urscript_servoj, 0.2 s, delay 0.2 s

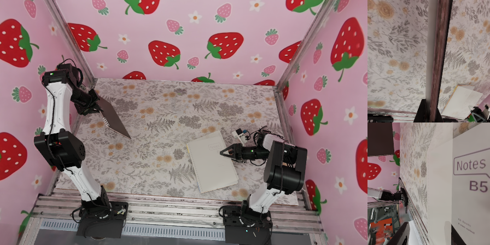R joints -13 99 49 -56 -62 -28, 250 -213 88, 9 89 -45, 13 -46 -88, 45. L joints 16 109 116 -91 20 -22, 369 348 233, 20 -30 -93, 55 -75 36, 6. Camera -145 -46 972, 53 3 -85, 5 -100 0
servoj([-0.2260, 1.7211, 0.8527, -0.9796, -1.0855, -0.4883]) # right
rq_move(135) # right
servoj([0.2714, 1.8973, 2.0302, -1.5834, 0.3506, -0.3813]) # left
rq_move(239) # left

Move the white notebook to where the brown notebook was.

servoj([-0.2254, 1.7112, 0.8584, -0.9877, -1.0894, -0.4856]) # right
rq_move(255) # left
